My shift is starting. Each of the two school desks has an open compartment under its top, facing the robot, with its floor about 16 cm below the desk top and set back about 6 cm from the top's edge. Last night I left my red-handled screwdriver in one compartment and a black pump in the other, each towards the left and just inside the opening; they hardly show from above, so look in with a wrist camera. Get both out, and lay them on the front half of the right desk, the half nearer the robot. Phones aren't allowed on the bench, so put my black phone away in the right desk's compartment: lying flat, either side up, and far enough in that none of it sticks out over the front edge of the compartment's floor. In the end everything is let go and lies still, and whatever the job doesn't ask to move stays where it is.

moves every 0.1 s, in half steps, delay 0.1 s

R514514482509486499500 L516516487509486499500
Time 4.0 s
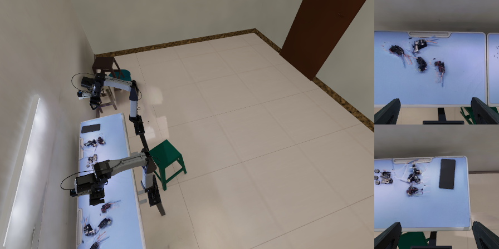C551 R322752494455587482468503595092 L379753326457589486465498594093

R526526465518472499500 L532532477518472499500
R549550440533448499500 L556560461535448500500
R565562430543432501500 L571574456545432506500
R575572430550422504500 L579582457552420511500
R573576435553420507500 L577586463553416514500
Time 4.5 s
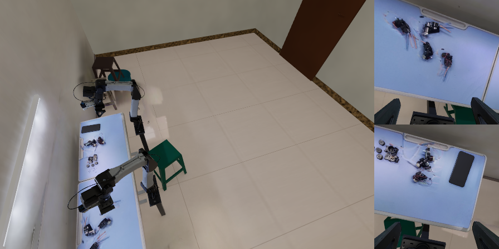C551 R331762482465592483440492580092 L390765317465593491438484577093

R572578444552418511500 L574586469552416516500
R570578447551418513500 L576584469551414517500
R573576451548418516500 L580582471547412518500
R573574451544416519500 L582582472544412519500
R579572453542416520500 L587584474543410521500
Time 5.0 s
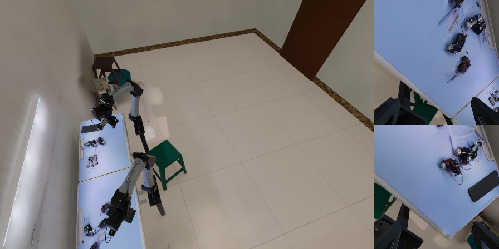C551 R350781467471596495407473524092 L410786309463593500408464517093

R582570455538414523500 L591586476543408521500
R586572456536414524500 L591586480540408524500
R587576459537414525500 L591586484538408523500
R588580466536414528500 L586590491537410526500
R587582470533414529500 L580594495538410529500
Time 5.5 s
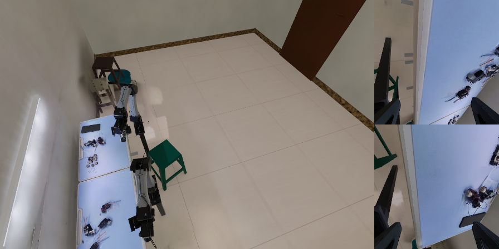C551 R371798456463593497417466457092 L432805305454589498425460448093

R582588476533414534500 L564604499541410532500
R578592479535414536500 L549612501541410537500
R565604486537416542500 L518622503546412541500
R553612488536416543500 L494628504548414546500
R524624490539420547500 L454620500548422551500
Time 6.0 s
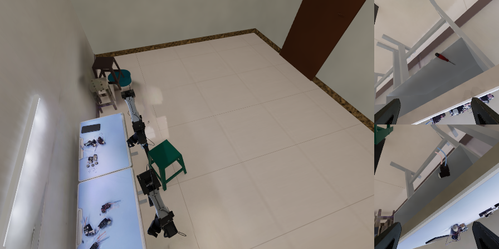C551 R391820450450586491465470411092 L446831304443581489475470408093

R502630490542422550500 L429610498549428553500
R462622488541434552500 L409578494544444549500
R435608485538442553500 L399552492539458547500
R417576485532458548500 L417520491527470538500
R406552486530472543500 L437504495522478531500
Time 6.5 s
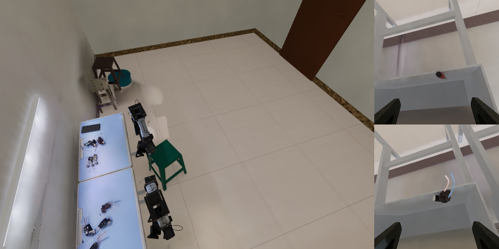C551 R390849446435574483511488401092 L433853302430569484514492401093

R422524489521482533500 L461494499515484521500
R442508493517486527500 L476494501509490515500
R467498497511488520500 L484494502506494511500
R478496500507492514500 L487496501503496508500
R487496501504494510500 L488496502501498507500
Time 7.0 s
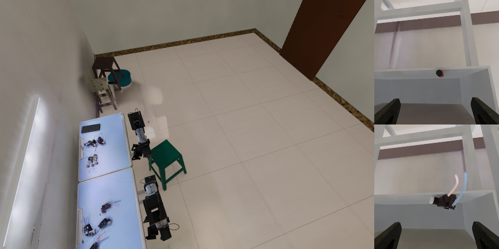C551 R379855444427566484521500402092 L429854301425565483522500402093

R488496502503498508500 L488496502501500507500
R488498503501498507500 L490496504502500505500
R488498502501498507500 L493498501
R490498502502498505500
R493498501
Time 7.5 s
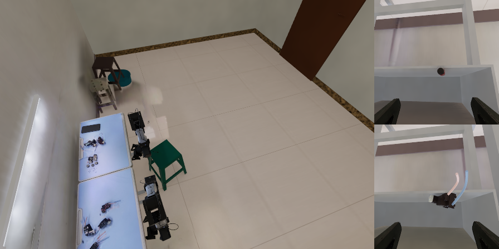C551 R378855444425564484522501403092 L427853301424563483522501403093

R497498501
hold
hold
hold
R495502491498504506500 L493504497500496500495
R489504485497508512500 L486508492499492502495
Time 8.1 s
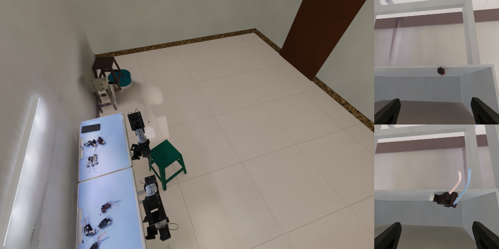C551 R377854444424563484523502403092 L427853301424563483523501403091

R473512467492514523500 L469514485502488505493
R457516453487518529500 L457520484504484510493
R445518455485516531500 L451522488507484514493
R443514465486510527500 L455520494513486516493
R451510473489506521500 L462518497515488515493
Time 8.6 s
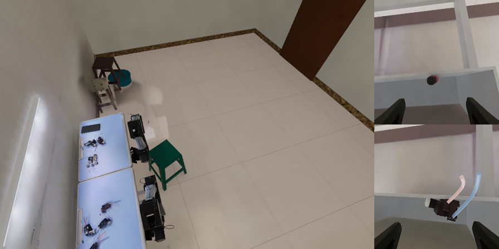C551 R370859440415551491514505401092 L420858297424560475527494404079

R471502477494502515500 L477510497512490512493
R476502479497500512500 L480510496509492510493
R478506480497498507500 L482512490503494508493
R477508482498498506500 L479514493503496508493
R479506489502498505500 L483512495506496507493
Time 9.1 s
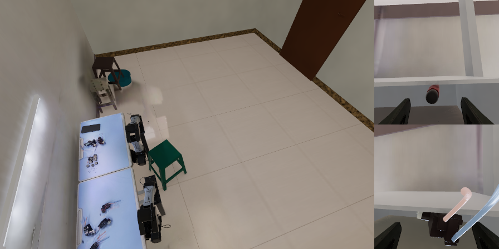C551 R363862437411544490511500401092 L415861295422556473531498405065

R482506497506498507500 L485510494504496506493
R484506502507498505500 L489508491502496505495
R485506500505498504500 L490508493
R486504498 L490510493
R488504502506498502500 L492508492
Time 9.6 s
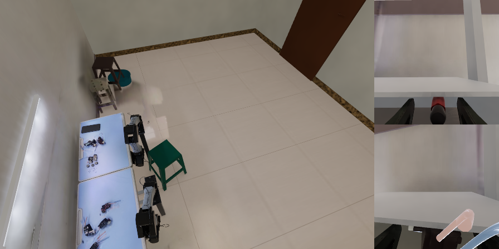C551 R359863436410542490511499401092 L412863295421555473532501405057

R492502503507498503495 L497506492502498501495
R497502503506500502495 L500502489500498500495
R499500502504500502493 L501502487498500499493
R498500499499500502493 L501502487496500498493
R499500497499500502493 L501502487496500498493
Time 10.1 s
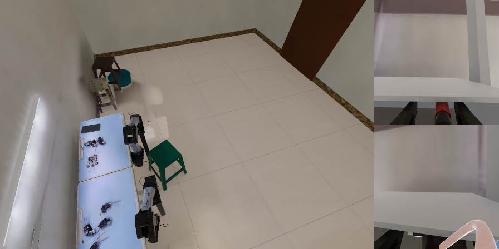C551 R358864436410542490512501401084 L411864296420554474533503406048

R498500499502500501493 L502502490498500499493
R500500500500500500493 L503502493498500499493
R499500497500500500493 L502502494498500499493
R502500496498500499493 L502502501500500500493
R501500498500500500493 L502502501500500500493
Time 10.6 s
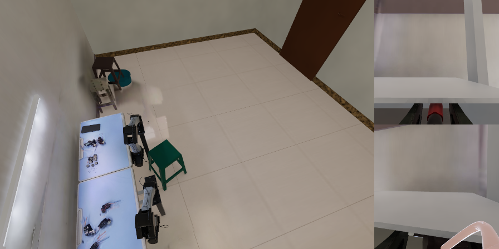C551 R358864436409541490512502401070 L411864294420554473533501405035

R502500496498500499493 L502502501500500500493
R502500496498500499493 L502502501500500500493
R502500496498500499493 L501502503500500500493
R502500496498500499493 L501502503500500500493
R501500498500500500493 L501500503501500498493
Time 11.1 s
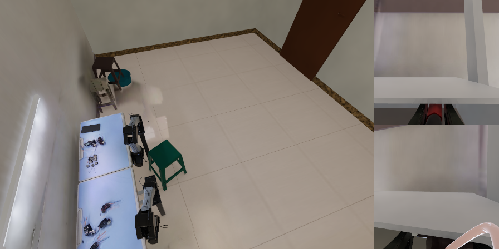C551 R358864436409541490512502401057 L411864294420553473532501405021

R501500498500500500493 L501500503501500498493
R501500498500500500493 L502500501501500498493
R500500500500500500493 L502500501501500498494
R499500502500500500495 L502500501499500497495
R499500502500500500495 L500500500499500497495
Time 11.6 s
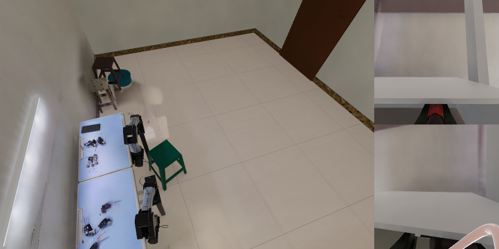C551 R358863436410541490512501401050 L411864294420553473532501405013

R499500502500500500506 L501500498499498497495
L503500497501498498506
L503500497
L502500496
hold
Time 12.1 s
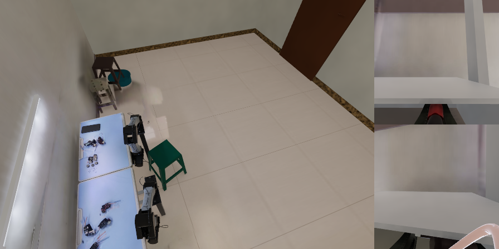C551 R358863436410541490512501401050 L411864294420553473532501405013

hold
hold
hold
hold
hold
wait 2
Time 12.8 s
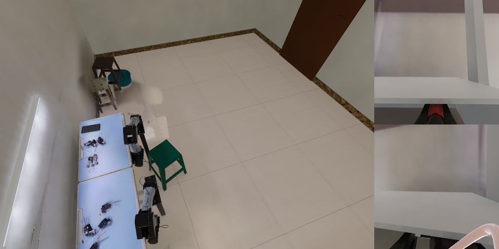C551 R358863436409541490512501401050 L411864294420553473533502405013

hold
hold
R513494501501500498490 L513494501498502499490
R524486504 L523488503
R559474510500498485490 L540480504497506497490
R593464507494496473490 L552474500492508492490
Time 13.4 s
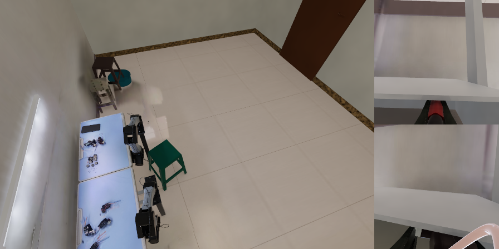C551 R359863440409541494511511401049 L413864296421556476533506406013

R616450512489502459490 L558468492482516490490
R622448526488510447490 L558464481474522489490
R615438540489520445490 L559460479469530487490
R608430548490526446490 L560458482467536486490
R594414549491532449490 L563454484462546482490
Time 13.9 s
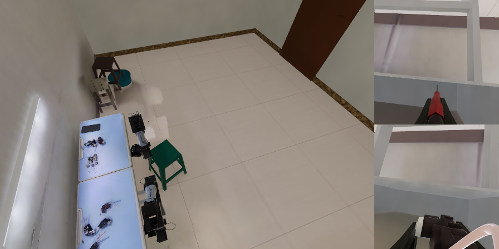C551 R377850448419559497515516402049 L424859300424563486526510404013

R583404546491536450490 L567454485457554479490
R559394545489538454490 L571452487451564477490
R544390545490540457490 L574452490451572477490
R508394543490544461490 L575448493451584477490
R479402539489548465490 L575446493451592477490
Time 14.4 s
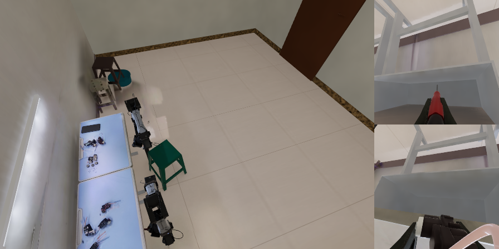C551 R386827459436576512500515401049 L437849303430571503492497400013

R442424530485552474490 L572436489452602475490
R420442525484548480490 L570428488456608477490
R401468529488544488490 L558414481463612475490
R390484538492540494490 L544404473470616474490
R386492543493536497490 L516392463472616473490
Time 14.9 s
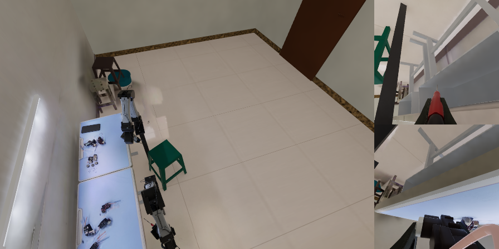C551 R369815468453584528462509408049 L449834305453583528433487427013

R384490542492534499490 L498384458475614472490
R388490544489530500490 L470382463473612478490
R392492543488528502490 L451386466470610483490
R426512531491516501490 L429398483473610493490
R455532518494506499490 L414410492474608500490
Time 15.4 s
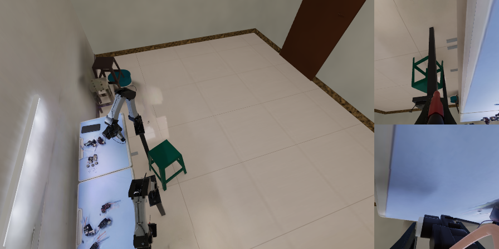C551 R344815478463586535435503424049 L444812300495593536400497495013

R486536507 L401428512481610505490
R500530504 L394442525486610507490
R503514499 L394458546491610501490
R502506494 L397470563496608494490
R502502494 L408486583500604485490
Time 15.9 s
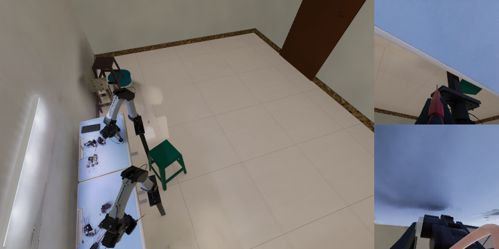C551 R340821480463586535434503425049 L423799304519597517424504565013

R502502494 L420496590500602478490
R502502494496500500529 L432502595498600475490
R502502494496500500529 L439502593494598473490
R502500494498500499516 L442502595493598475490
R502500494 L444504596495598476490
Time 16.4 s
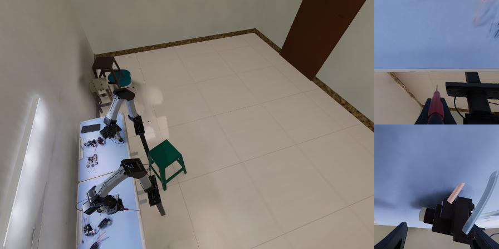C551 R340821480463586535434502425077 L403798323537592489490515598013

R501488494 L448506602497598477490
R500478496496502498500 L449510609499598476490
R488456502495512502500 L454516618500600474490
R474436504491520505500 L459522622499600471490
R445426527486544513515 L464522630495600472490
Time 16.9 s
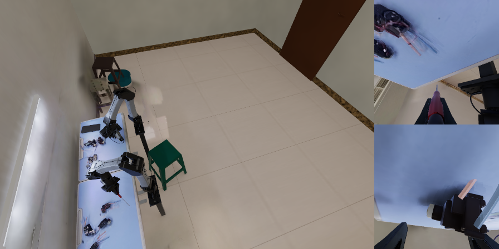C551 R341819482467586538433506426077 L389799346528587458559519578013

R431428551484562517515 L466520636493600475490
R424442572481578518508 L467518645490600483490
R423454580480586522500 L468514652489600489490
R426472573478590521500 L472516658486600492490
R431488564474590520500 L475518661483600493490
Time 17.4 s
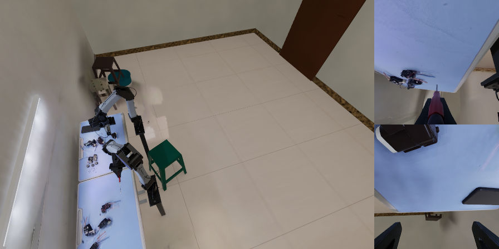C551 R328808497478587543407494465092 L384803376499580440598514516013

R431498529466588523500 L474520663482602497490
R428500500459588526500 L472520664478602500490
R422504463452588527500 L461520664473602502490
R419506444447590527500 L452522664466602503490
R417508439446592525500 L443524650458594506490
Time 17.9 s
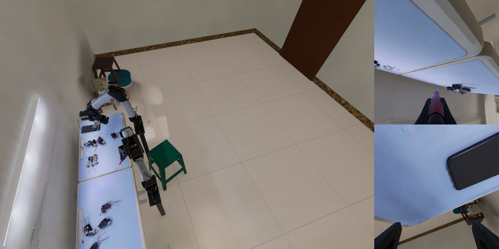C551 R314809502490593534404481522092 L378807412454572448584517449013

R417506445447596523500 L438524637453586508490
R414502468449600522500 L441530608453570508490
R413498485450602520500 L446534586454556506490
R410496497453602519500 L463546556460538502490
R409496498453600519500 L475556537470526500490
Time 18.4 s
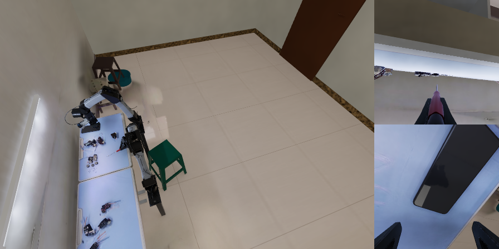C551 R299812497491599512436485576092 L367814436427558463551509414013

R425494492459580515500 L491550522479516498490
R443492487466560509500 L498540514484510496490
R462490482478538506500 L501528509489508495490
R472490484485522505500 L502524510493506495490
R481490490490514504500 L503522508493504495490
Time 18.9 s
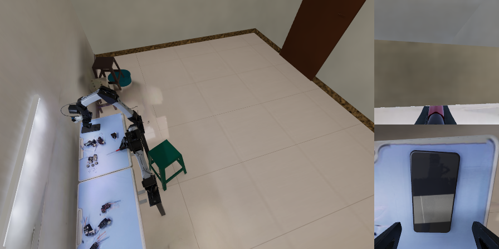C551 R289813497487599499473498596092 L364819440423553464544503410013

R482490492493508506500 L505522504492504492490
R483490495496506505500 L505522504492504492529
R482490497496506505500 L505522504492504492529
R486492496496504505500 L504520506494502493519
R492496499 L504514506
